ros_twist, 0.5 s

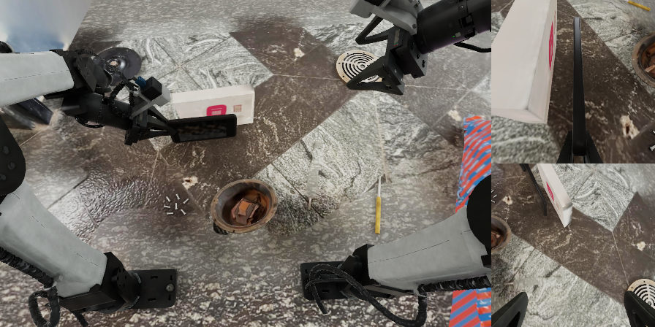R 354 -215 265, 27 55 -79, 94 -33 10, 93. L 336 152 83, 1 -80 -59, -98 -13 15, 9. Camera 49 -3 564, 38 -3 -93, -4 -100 2

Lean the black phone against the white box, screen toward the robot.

right_twist: {linear: {x: 0.000, y: 0.000, z: -0.001}, angular: {x: 0.00, y: 0.01, z: 0.00}}
right_gripper: {position: 0.094}
left_twist: {linear: {x: -0.001, y: 0.000, z: -0.001}, angular: {x: 0.00, y: -0.01, z: 0.00}}
left_gripper: {position: 0.000}
